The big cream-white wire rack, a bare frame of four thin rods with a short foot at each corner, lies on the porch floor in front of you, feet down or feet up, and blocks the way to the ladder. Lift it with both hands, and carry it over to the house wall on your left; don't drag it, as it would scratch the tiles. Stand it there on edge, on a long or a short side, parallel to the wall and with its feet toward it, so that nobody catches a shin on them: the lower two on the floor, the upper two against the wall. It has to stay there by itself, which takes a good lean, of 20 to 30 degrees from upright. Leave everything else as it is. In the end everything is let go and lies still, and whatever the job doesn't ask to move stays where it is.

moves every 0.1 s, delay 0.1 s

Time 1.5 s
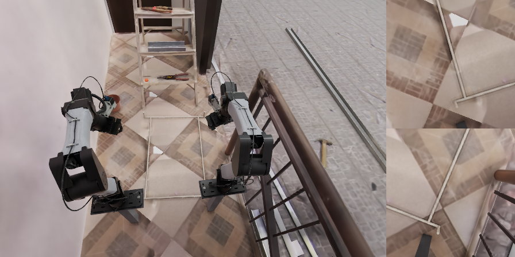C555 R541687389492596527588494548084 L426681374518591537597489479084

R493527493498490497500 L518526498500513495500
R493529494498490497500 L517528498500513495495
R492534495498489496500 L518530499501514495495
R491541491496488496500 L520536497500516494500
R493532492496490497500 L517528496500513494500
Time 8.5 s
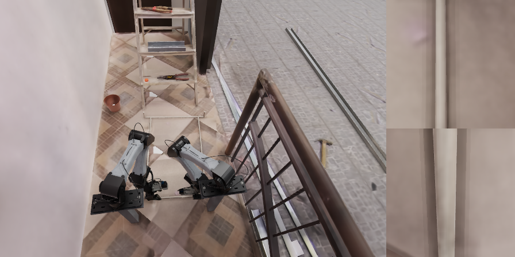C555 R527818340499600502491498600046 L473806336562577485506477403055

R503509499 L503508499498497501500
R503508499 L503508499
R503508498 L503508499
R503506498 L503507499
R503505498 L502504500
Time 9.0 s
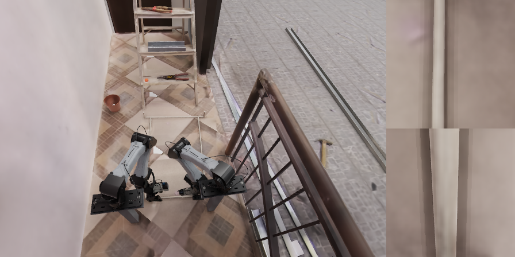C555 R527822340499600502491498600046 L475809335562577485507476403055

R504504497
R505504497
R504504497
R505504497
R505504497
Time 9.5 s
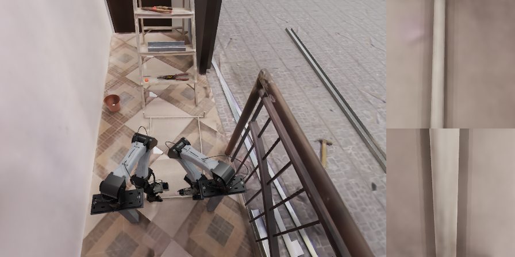C555 R527822340499600502491498600046 L475810335562577485508475404055

R504504497
R504504497
R505504497
R505504497
R504504497
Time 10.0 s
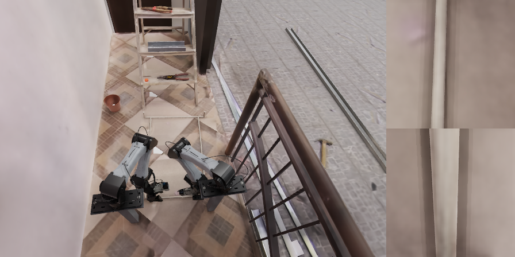C555 R527822340499600502491498600046 L475810335562577485509474404055

R505504497
R505504497
R504504497
R504503497
R504503497499501499460
R504503497499501499460
R504503499500501499479
R503503499499501499491
R503503499499501499490
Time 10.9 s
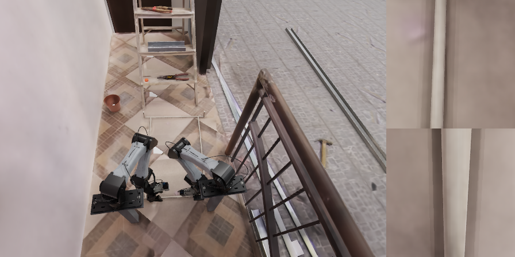C555 R527822340500600501491499600011 L475810335562577486509475404055

R501503500500500500490
R501486500497500500490
R501469500495500499490
R500452503492500499490
R499441503490500499490
R499457503493500500490
R499475501497499501490
R500488500
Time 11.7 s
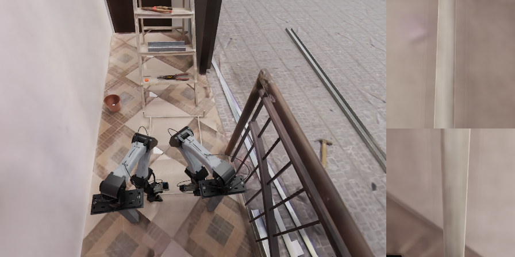C555 R527808341502600492492508599011 L475810335562577486509475404055

R500489499
R501489499
R501489499
R500491500
R499495501
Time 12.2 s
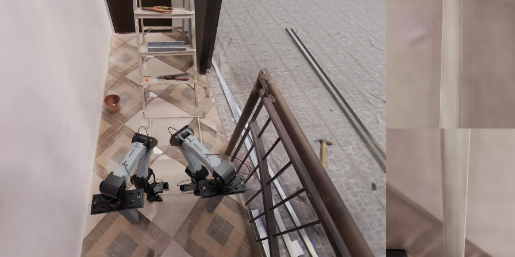C555 R528806340502600491492509599011 L475810335562577486509475404055

R499497501
R499499501
R499499501
hold
L499500499500500500460
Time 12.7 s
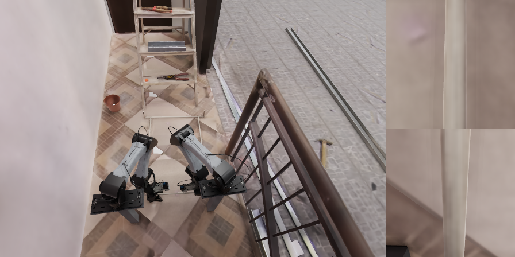C555 R528805340502600491491509599011 L475810335562577486509475404055

R498500501 L500500500500500499460
L500500500500500500466
L500500500500500500484
L500499499500501499491
L500499499500501499491
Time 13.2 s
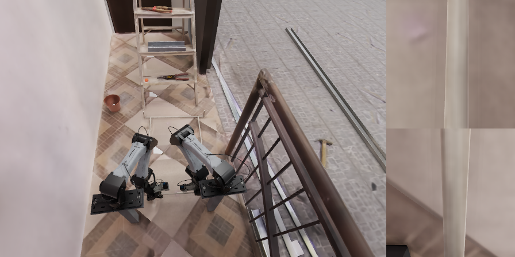C555 R528805340502600491491509599011 L475810335562578486510475404010

L500499499500501499491
R499500501500501501530
R499500501500501501530
R499501500499501500520 L501498499
R501502498 L502497499
R501503499 L502497500
R500503499 L502497500
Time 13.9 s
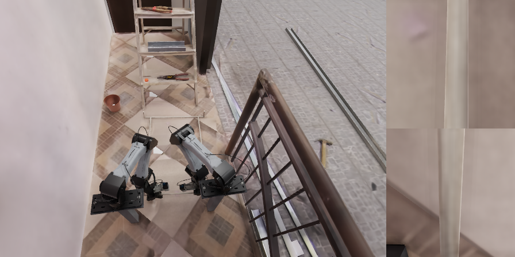C555 R527804341502600492490509599039 L475811335561578486510475404010

R500508497493501499500 L502498500
R500512495488501499500 L502498500
R497513497487500500500 L502498500
R496510499492499502500 L502498500
R497508497493498502500 L502498500
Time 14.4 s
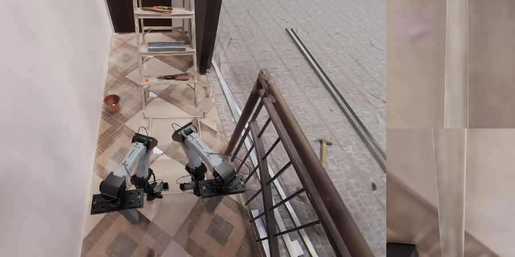C555 R528807340505598480493521598039 L475811335561578485509475404010

R500509493491498500500 L502498500
R501510492489498500500 L502498500
R501512492489498500500 L501498500
R503511491490498500500 L501498500
R503508491493498501500 L502498500
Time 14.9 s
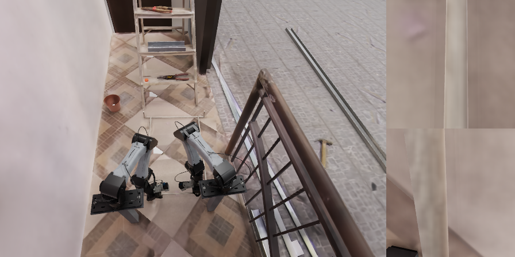C555 R527810340506595468493532594039 L475811335561578485509475404010

R504505491496499501500 L502498500
R504504491497499500500 L501498500
R505504490497499499500 L501498500
R505504490497499499500 L501498500
R505503490 L501498500
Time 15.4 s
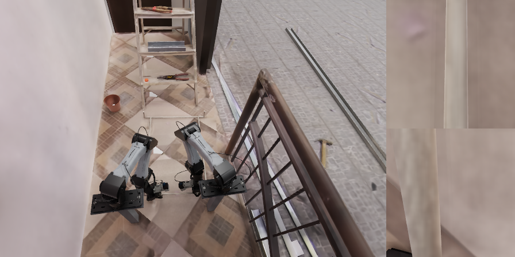C555 R526811340505594465492535593039 L475811335561578485509475404010

R505502492 L501498500
R502501496 L501498500
L501498500
L501498500
L501498500
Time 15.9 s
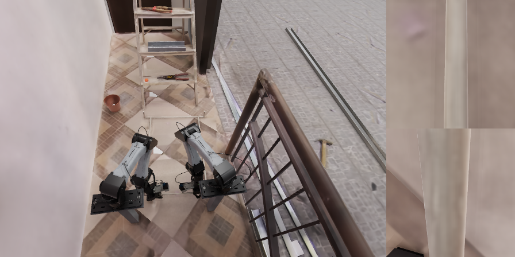C555 R527811338506593463492537593039 L475811335561578485509475404010

L501498500
L501498500
R500500500500500500494 L502499500500499499504
R500500500500500500494 L501499500
R500500500500500500489
R500500500500500500489
R500500500500500500489 L502499501
R500500500500500500489 L502499501
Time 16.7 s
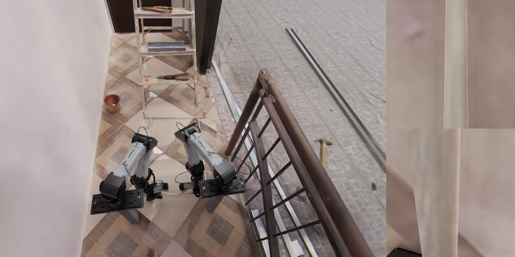C555 R527811338506593463492537593023 L474811334561578485508475404010

R500500500500500500489
R500501502501500500491
R500501504502500500493
R500501504502500500495
R500500503501500500495
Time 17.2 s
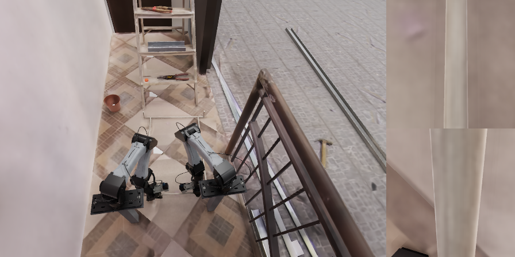C555 R528811336505592462492539592009 L474811335561578485509475404010

R501500502501500499495
R501489504503500500504 L500489502501499500500
R500478506505500500500 L500478504502500500500
R500460509507500500500 L500461507504500500500
R500450514510500499500 L500451513507501500500
R500441520513500498500 L499442519510501501500
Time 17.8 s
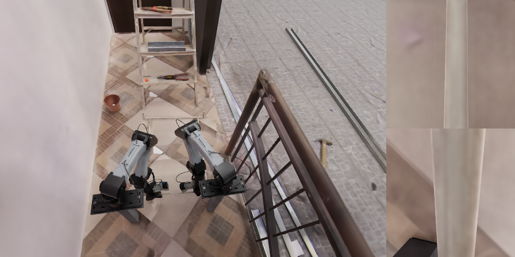C555 R528803336503593465491536593009 L475802334561578487510476403010

R499436525515500498500 L498439525512501501500
R498434529516501498500 L497437530514501502500
R497435532516501499500 L496439534516501503500
R495437536517501500500 L495440538517502504500
R494438538517501501500 L494441540517502505500
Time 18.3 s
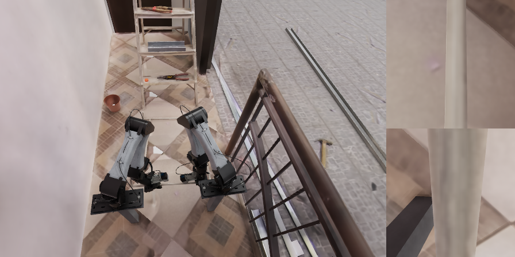C555 R528776344506598480490520597009 L475774341564577495510485402009

R492438540517501503500 L494443544518502505500
R491439541517501504500 L493444547519502506500
R491440543517501504500 L493445550520502506500
R490440545517501504500 L493445553521502507500
R490440548518501504500 L492445556522502507500
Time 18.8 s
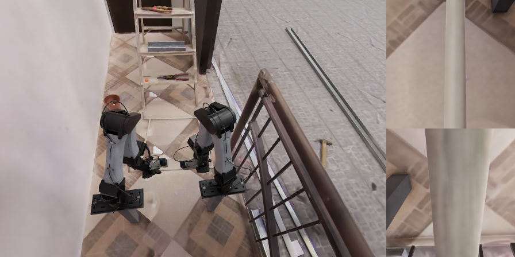C555 R528750356506600498490503599008 L475748352564577505510498401009

R489440554520501504500 L491445559522501507500
R489440560521501504500 L492445566524501507500
R489438563522501504500 L492443569525500508500
R489436567524501504500 L491441573526500508500
R489451553520501504500 L492456560522500508500
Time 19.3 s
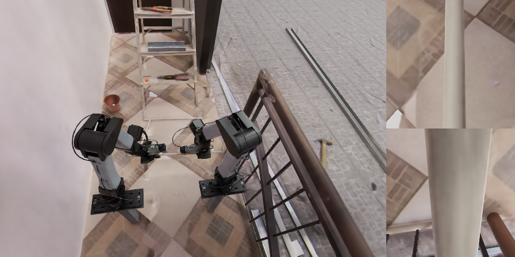C555 R527730370504599513490487599008 L474727366564575516510513401009

R489449554520501504500 L491454561522500508500
R490445555520501504500 L490450563522500509500
R490451548518500504500 L491456557521500509500
R489445554521500504500 L491449563524500509500
R490441556521500504500 L490446565524499509500
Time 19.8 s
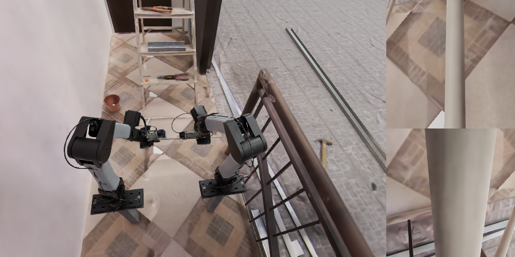C555 R525716386504595530490471595009 L473713380563572527511527404009

R490448548519500505500 L490453558522499509500
R490443552521500505500 L490447563525499509500
R491440556522500505500 L489444566525498510500
R490446550520500505500 L489450560523498510500
R490444553521500504500 L489448565524498510500
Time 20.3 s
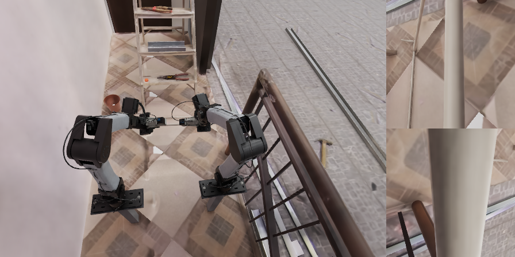C555 R524703402502589546490454588009 L472700395563567539510542410010

R492446555521501504500 L488450567524497510500
R492453546518501504500 L489457559521497510500
R492450549519500504500 L488452562523496510504
R492447555520500504500 L488450567524496510500
R492453547518500504500 L488456559522496509500
